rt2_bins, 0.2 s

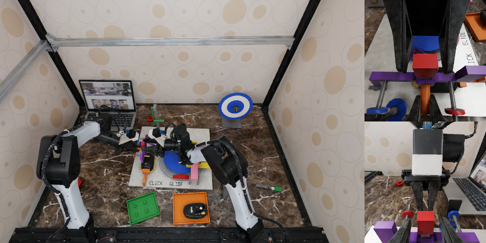R 358 112 132, 6 99 -10, 100 -6 5, 41. L 361 161 95, -1 -79 -62, -100 5 -5, 12. Camera -135 -54 879, 65 0 -76, -1 -100 0

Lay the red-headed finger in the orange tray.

0 128 128 128 128 128 128 140 129 135 129 128 128 128 255
